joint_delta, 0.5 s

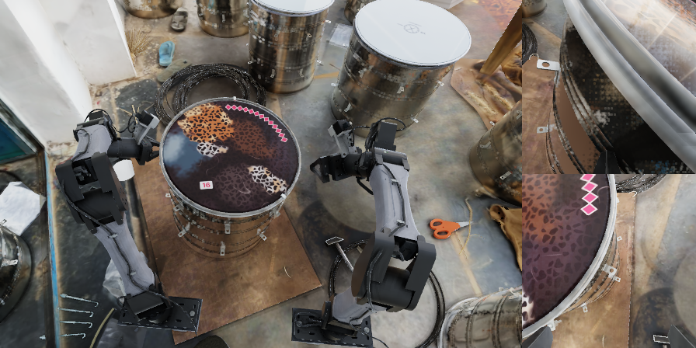R joints -9 91 77 -46 -35 -26, 396 -188 507, 49 51 -71, 52 -82 -24, 91. L joints 27 123 99 -60 60 64, 445 299 441, 43 -75 -51, -72 -62 30, 0. Camera -108 -26 1221, 53 2 -85, 8 -100 3

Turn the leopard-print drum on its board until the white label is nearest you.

R500473500473511489501 L502386357449556541500
